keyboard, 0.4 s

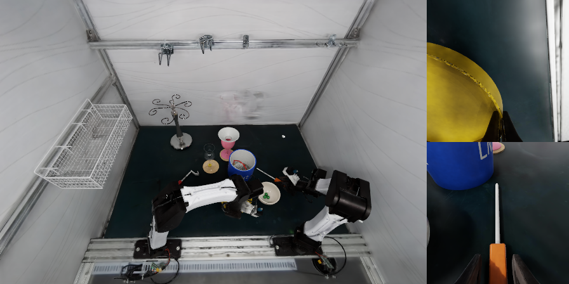R 363 864 442, -68 50 53, 62 1 79, 36. L 87 805 263, -1 100 0, -27 0 -96, 3. Camera 888, 0 77 64, 100 0 0

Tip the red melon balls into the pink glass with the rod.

R> r1 x36 L> x3
